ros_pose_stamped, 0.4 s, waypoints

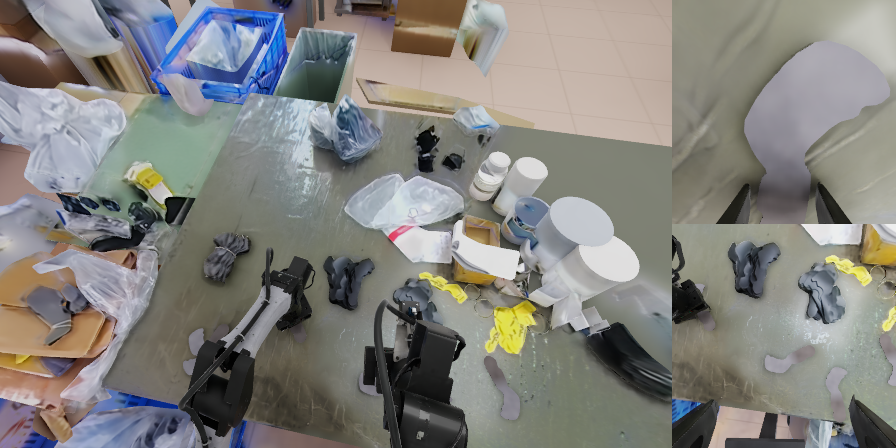R 278 -204 310, 49 0 -87, 2 -100 1, 92. L 416 44 9, -2 1 -100, 54 -84 -1, 42. Camera 144 -96 963, 54 4 -84, 7 -100 0
right_pose: {position: {x: 0.2782, y: -0.2041, z: 0.3103}, orientation: {x: 0.968, y: 0.009, z: 0.252, w: 0.000}}
right_gripper: {position: 0.0918}
left_pose: {position: {x: 0.4163, y: 0.0440, z: 0.0091}, orientation: {x: -0.960, y: -0.281, z: 0.008, w: 0.005}}
left_gripper: {position: 0.0423}

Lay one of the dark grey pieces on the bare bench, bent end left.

right_pose: {position: {x: 0.2783, y: -0.2041, z: 0.3105}, orientation: {x: 0.967, y: 0.009, z: 0.253, w: 0.001}}
left_pose: {position: {x: 0.4130, y: 0.0424, z: 0.0293}, orientation: {x: -0.957, y: -0.289, z: 0.014, w: 0.012}}
left_gripper: {position: 0.0254}
